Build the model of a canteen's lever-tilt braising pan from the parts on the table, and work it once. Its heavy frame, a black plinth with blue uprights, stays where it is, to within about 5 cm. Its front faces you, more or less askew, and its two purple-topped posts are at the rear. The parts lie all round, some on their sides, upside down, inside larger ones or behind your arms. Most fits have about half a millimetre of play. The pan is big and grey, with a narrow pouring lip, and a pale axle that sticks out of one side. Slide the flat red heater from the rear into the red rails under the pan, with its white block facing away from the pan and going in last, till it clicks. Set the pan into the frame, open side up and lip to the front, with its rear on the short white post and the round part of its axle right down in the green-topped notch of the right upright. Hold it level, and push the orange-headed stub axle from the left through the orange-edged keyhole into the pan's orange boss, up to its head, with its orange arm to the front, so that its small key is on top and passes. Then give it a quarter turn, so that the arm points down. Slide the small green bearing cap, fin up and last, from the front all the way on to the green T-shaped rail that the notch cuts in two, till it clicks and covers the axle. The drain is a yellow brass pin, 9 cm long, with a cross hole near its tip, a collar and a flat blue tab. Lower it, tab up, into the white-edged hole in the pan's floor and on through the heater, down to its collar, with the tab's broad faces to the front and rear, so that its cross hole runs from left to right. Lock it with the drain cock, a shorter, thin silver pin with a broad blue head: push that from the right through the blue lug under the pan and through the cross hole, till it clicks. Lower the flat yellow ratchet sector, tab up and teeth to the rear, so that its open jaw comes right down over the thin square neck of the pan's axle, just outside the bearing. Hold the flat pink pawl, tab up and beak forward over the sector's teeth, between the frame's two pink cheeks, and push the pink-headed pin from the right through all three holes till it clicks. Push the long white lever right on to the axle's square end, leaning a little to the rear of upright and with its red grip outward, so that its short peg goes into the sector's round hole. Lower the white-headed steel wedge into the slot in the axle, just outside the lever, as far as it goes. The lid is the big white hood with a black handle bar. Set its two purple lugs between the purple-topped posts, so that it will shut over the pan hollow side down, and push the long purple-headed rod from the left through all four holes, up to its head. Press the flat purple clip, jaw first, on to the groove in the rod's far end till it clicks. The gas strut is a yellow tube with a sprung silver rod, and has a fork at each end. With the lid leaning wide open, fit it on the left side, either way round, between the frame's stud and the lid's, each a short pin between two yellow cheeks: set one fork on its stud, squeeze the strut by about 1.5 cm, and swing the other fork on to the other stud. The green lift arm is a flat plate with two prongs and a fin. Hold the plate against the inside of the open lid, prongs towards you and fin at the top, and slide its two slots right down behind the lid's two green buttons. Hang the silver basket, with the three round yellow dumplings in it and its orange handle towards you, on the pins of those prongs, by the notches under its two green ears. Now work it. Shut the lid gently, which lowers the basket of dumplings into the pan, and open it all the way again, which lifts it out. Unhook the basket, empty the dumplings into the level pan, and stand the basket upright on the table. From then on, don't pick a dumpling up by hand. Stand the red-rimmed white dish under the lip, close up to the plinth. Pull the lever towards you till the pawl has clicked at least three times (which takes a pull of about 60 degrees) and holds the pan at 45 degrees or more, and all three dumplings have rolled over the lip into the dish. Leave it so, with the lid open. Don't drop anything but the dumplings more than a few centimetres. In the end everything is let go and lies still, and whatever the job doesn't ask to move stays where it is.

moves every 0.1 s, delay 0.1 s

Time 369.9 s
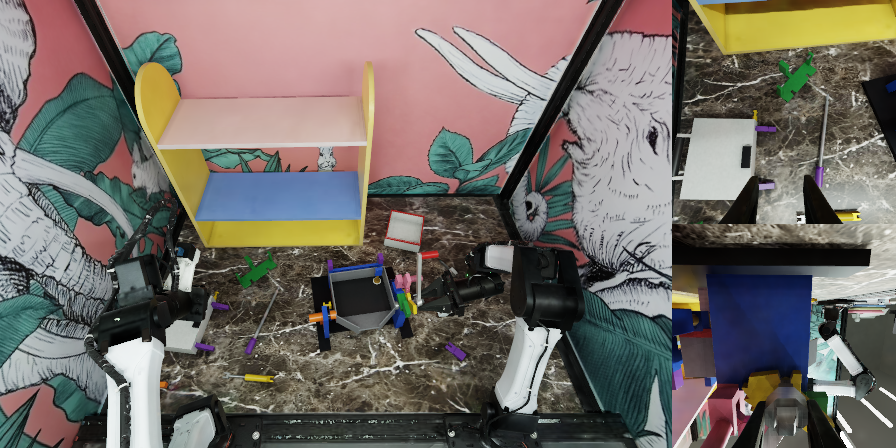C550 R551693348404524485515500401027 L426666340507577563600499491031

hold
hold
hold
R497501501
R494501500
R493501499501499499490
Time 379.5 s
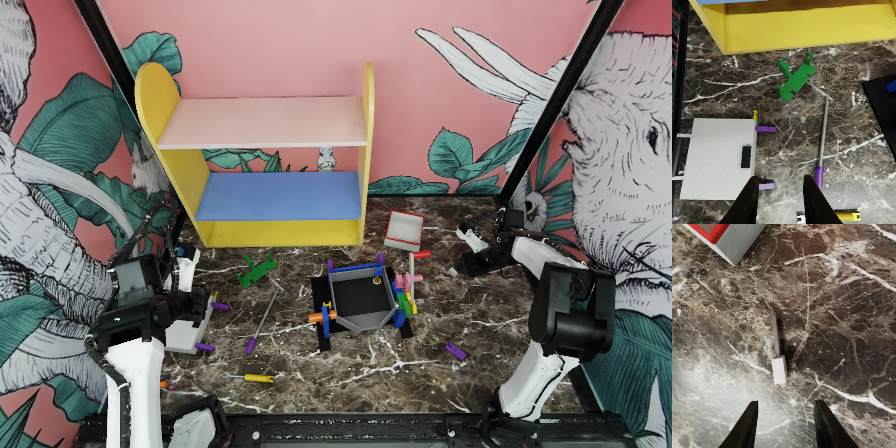C550 R592706381474590535590509542038 L426666340507577563600499491031

R499494501512492497500
R497497505509495499500
R496499505508496500500
R495500504507497500500
R494501503506497500500
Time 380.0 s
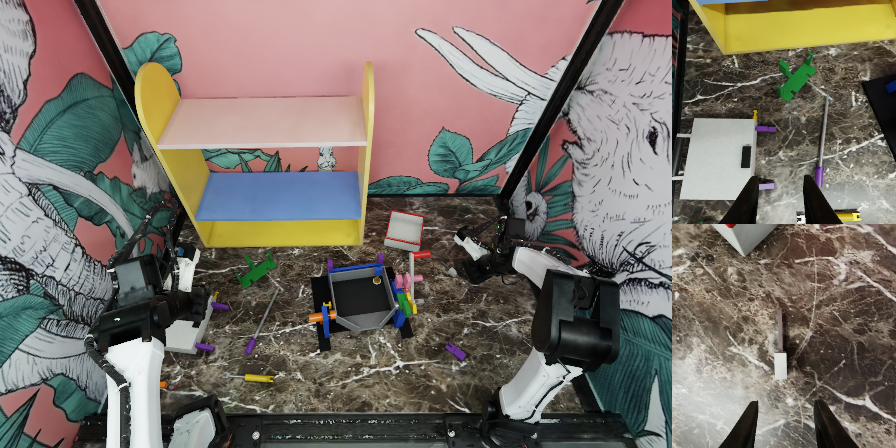C550 R592707380475588540587502550038 L426666340507577563600499491031

R493501503505497501500
R493501504505497501500
R493500503504498501500
R493499502503498501500
R494499502502498502500
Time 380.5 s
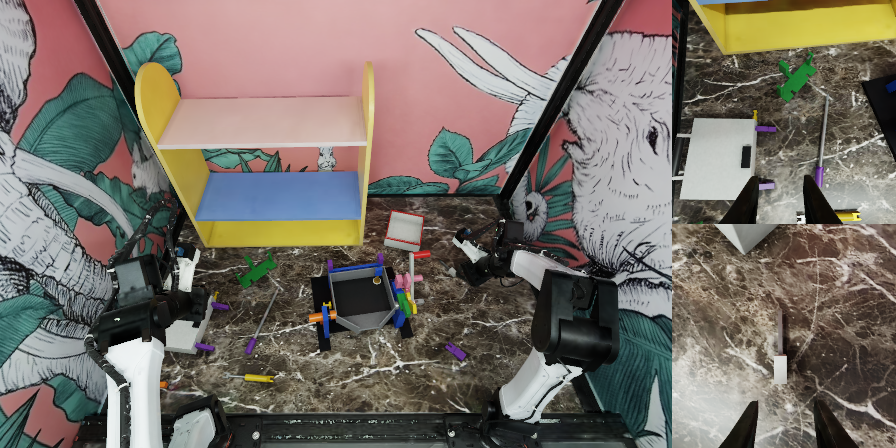C550 R592709380475587542586499551038 L426666340507577563600499491031

R495498501502499502500
R496498501
R496498501
R496499501
R496499500
R497499500
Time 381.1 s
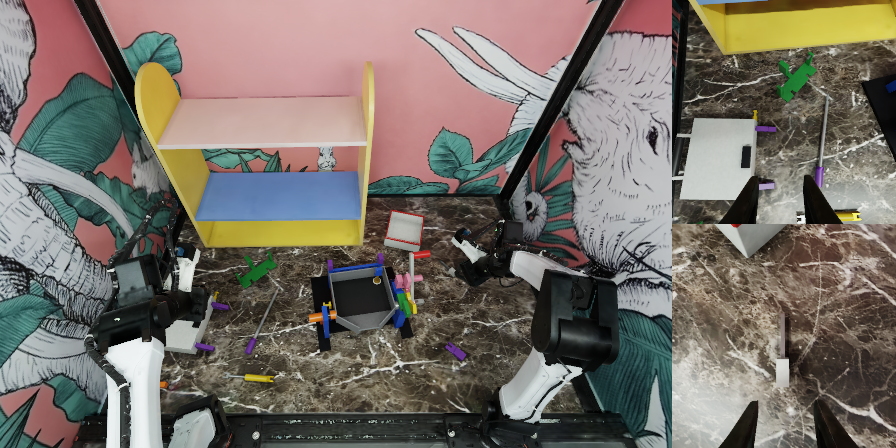C550 R591709381474587543585500552038 L426666340507577563600499491031

R498498500
R500498501
R500498501
R500498500
R501498500
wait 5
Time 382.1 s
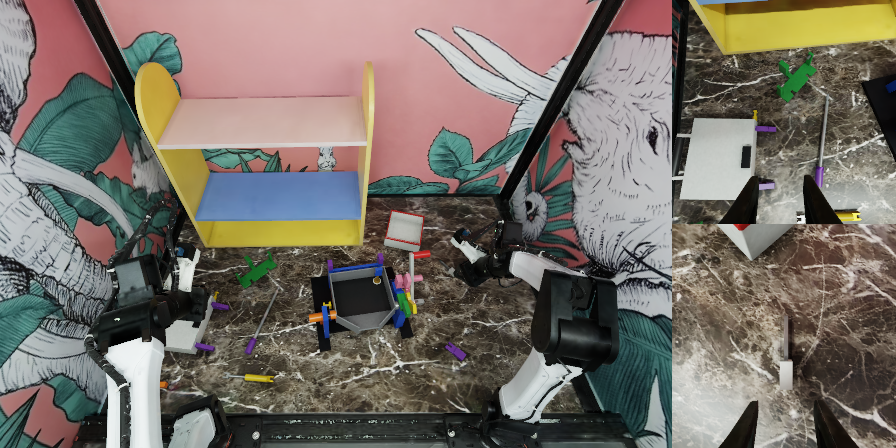C550 R590709381473586543585500553038 L426666340507577563600499491031

hold
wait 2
R498507503
R497513506
R496517508
R495521508
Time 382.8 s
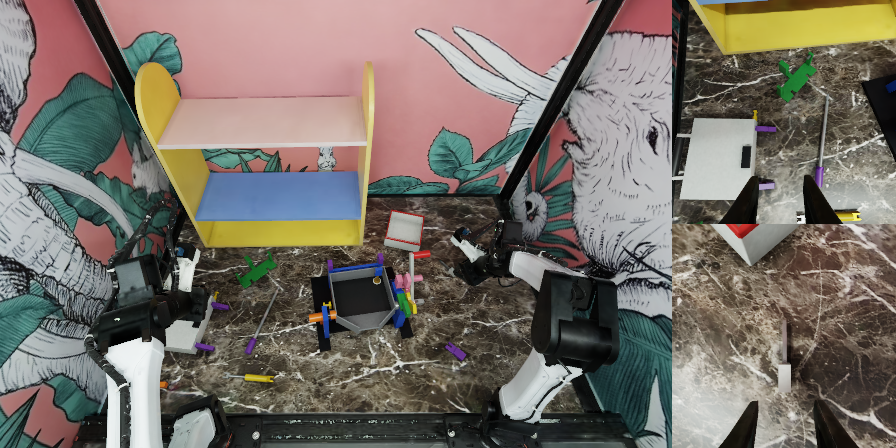C550 R590708382473585545585499553038 L426666340507577563600499491031

R497522504
R498522503
R499521503
R498521504
R498523504
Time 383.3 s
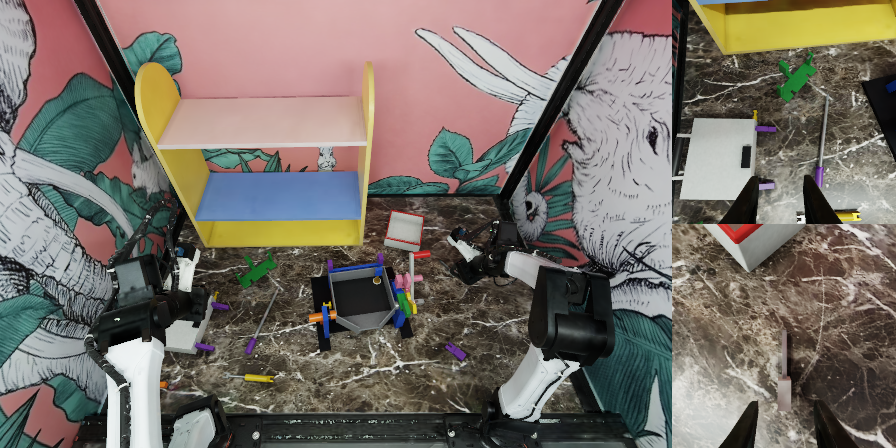C550 R589711384473585546585499553038 L426666340507577563600499491031

R498522504
R499520503
R500517502
R501515501
R501514500
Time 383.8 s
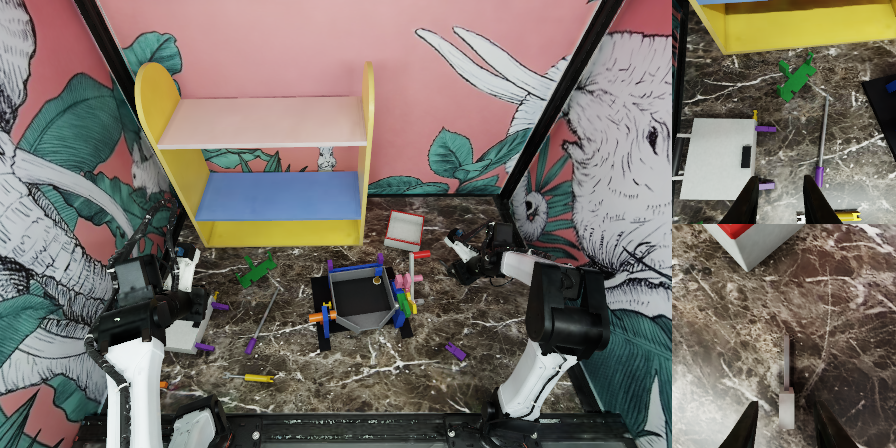C550 R588713385472585546585499553038 L426666340507577563600499491031

R501515499
R501513499
R502508499
R502502500
hold
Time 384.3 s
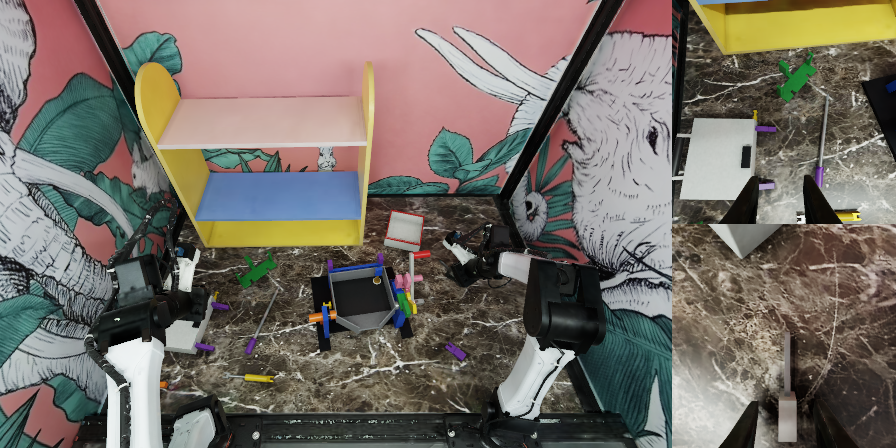C550 R588717385473586543585500553038 L426666340507577563600499491031

hold
hold
hold
R500499500501499500462
R500499500501499500462
R500500500501499500485
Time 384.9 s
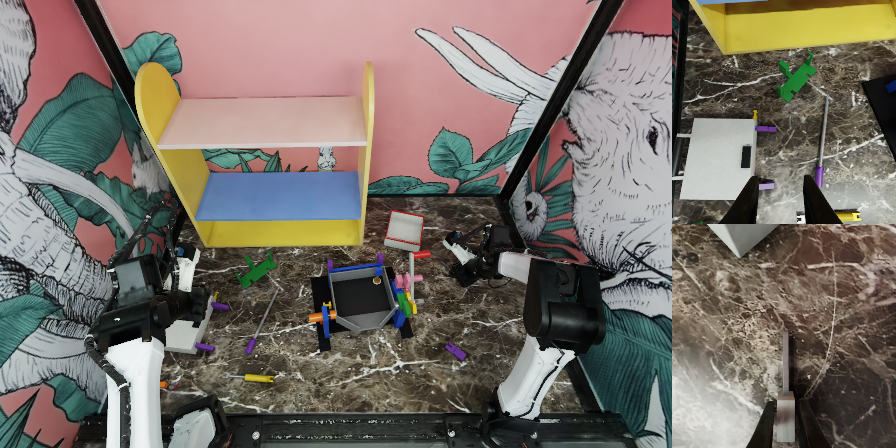C550 R588717385474586543585500552013 L426666340507577563600499491031

R500500500501499500490
R500500500500500500490
R500500499500500500490
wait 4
R499496497499499501490
R498493495498499501490
R498483492496501502490
R497473489494502504490
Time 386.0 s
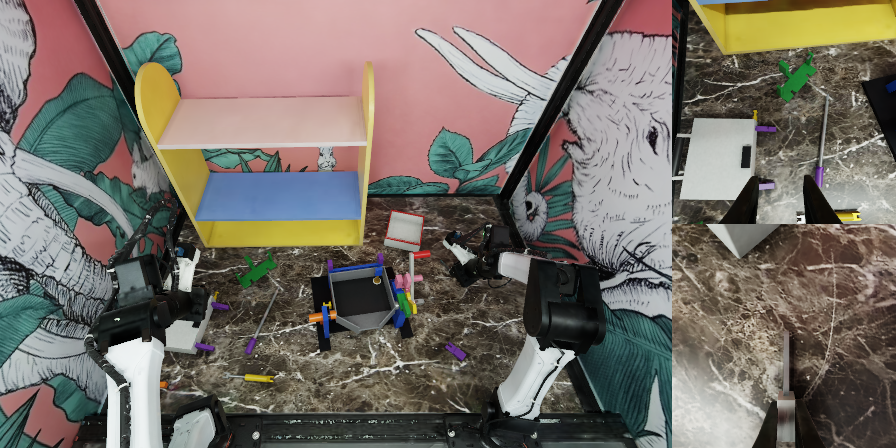C550 R588717385474586543585500553010 L426666340507577563600499491031

R494471486490507509490
R491470488489512513490
R489474486487516516490
R488479483484518518490
R488480481483519519490
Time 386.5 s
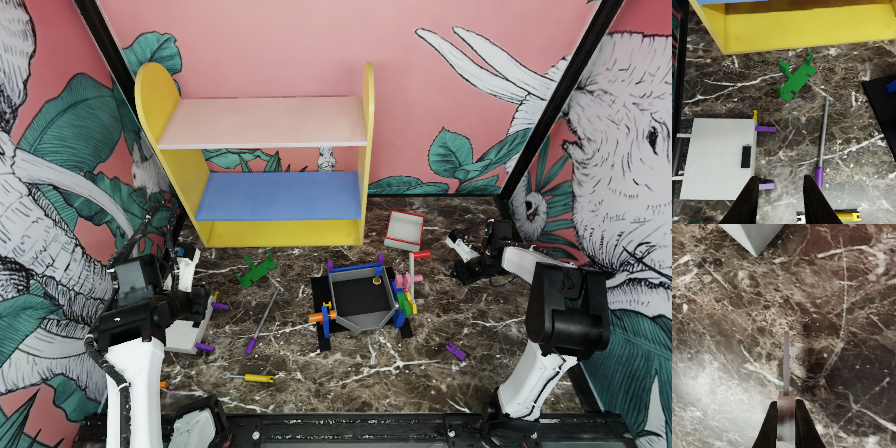C550 R586712380469589534589514543011 L426666340507577563600499491031

R489478482483519519490
R489477482483520518490
R488475482482520518490
R487474483482520517490
R487472483482519517490
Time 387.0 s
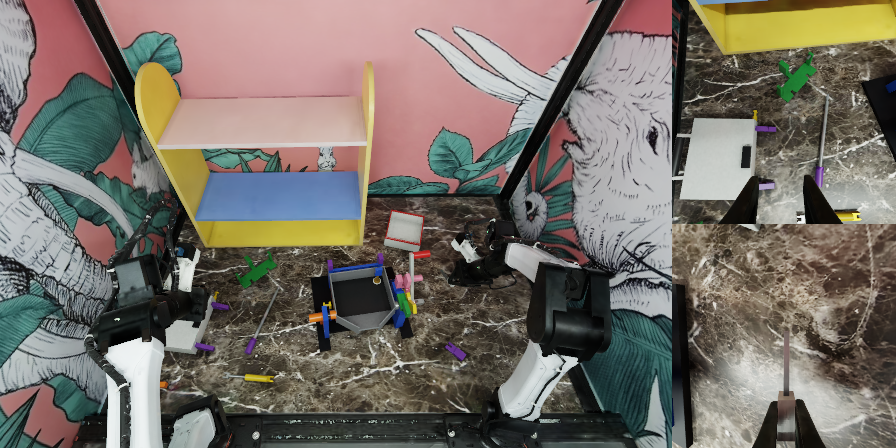C550 R582709372458588520590540514011 L426666340507577563600499491031

R487472483482519517490
R487471483482519517490
R486469483482519517490
R486468484482519517490
R486466485482519517490
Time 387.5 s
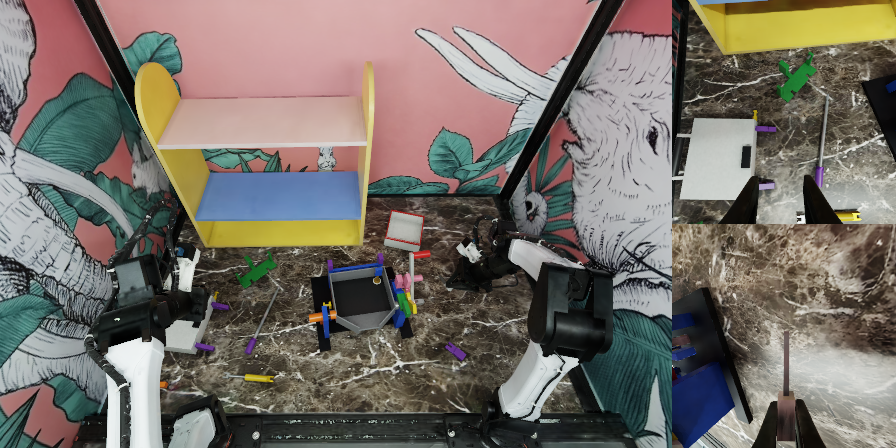C550 R578705367448584512584553487011 L426666340507577563600499491031

R486466485482519517490
R486465486481519517490
R486464485481518517490
R487463486480518517490
R487463486480518517490
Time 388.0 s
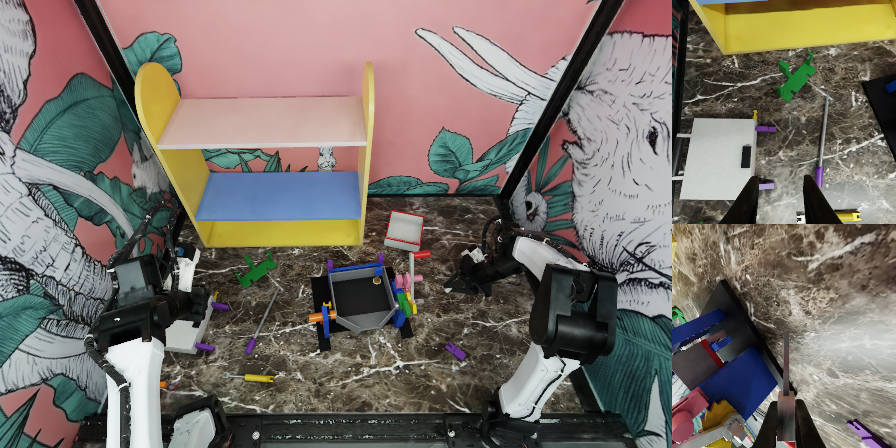C550 R574699362436577505568560458011 L426666340507577563600499491030

R487462487479518516490
R486462487479518516490
R484460488478518516490
R482459488477519515490
R478458487476519515490
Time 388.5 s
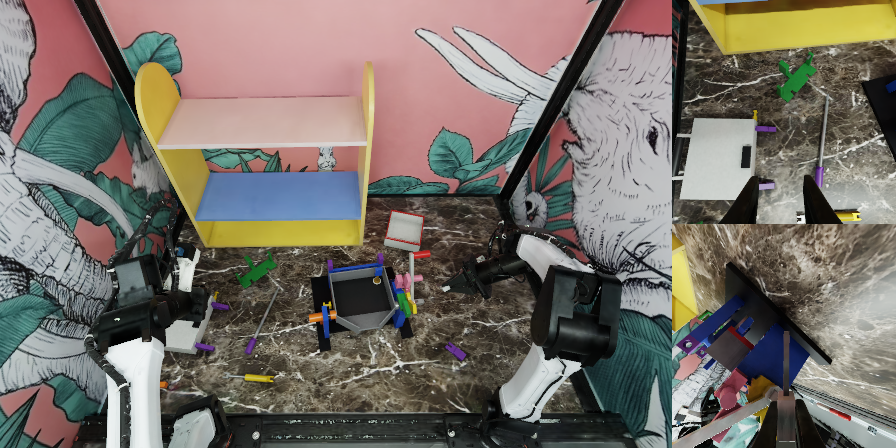C550 R570691358426567501548555432011 L426666340507577563600499491030

R475458487476518514490
R470458484475517514490
R466459481474515514490
R467463479475513513490
R472469478476511511490
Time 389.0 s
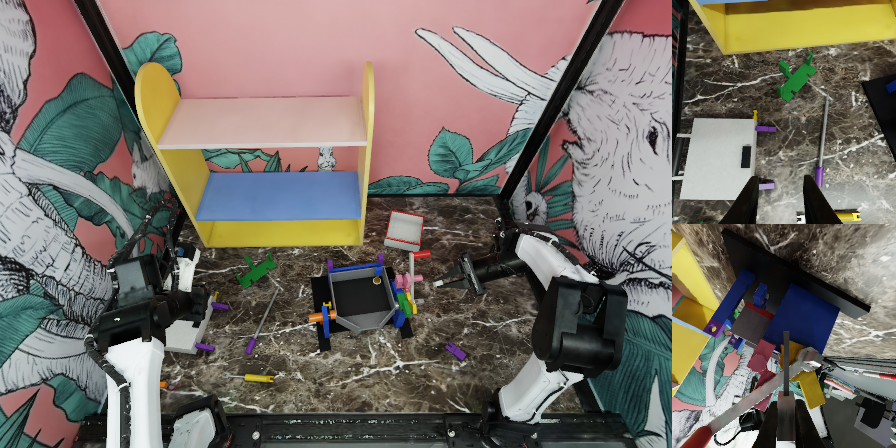C550 R562680354418557501527541413011 L426666340507577563600499491030

R477475480479509510490
R483480484483507508490
R485486485487505506490
R487489486491503505490
R488491486493502504490
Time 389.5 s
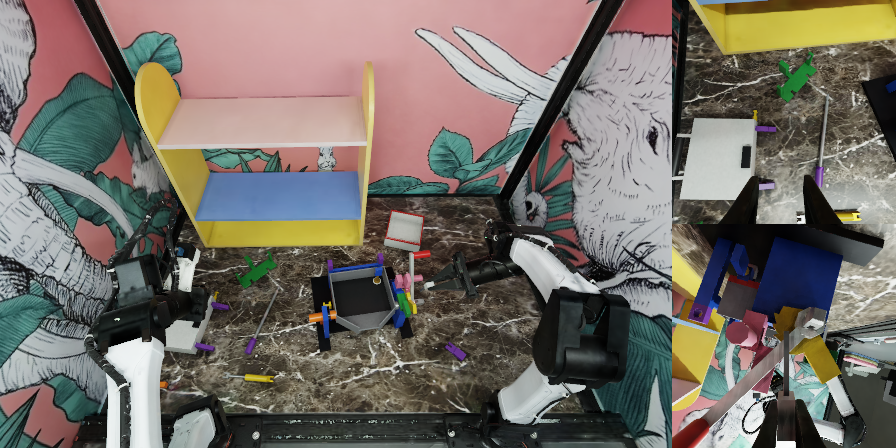C550 R555676350415552498518526405011 L426666340507577563600499491030

R491494491496501504490
R494496494497501504490
R495498495498501503490
R496499495498501503490
R496497496498501503490
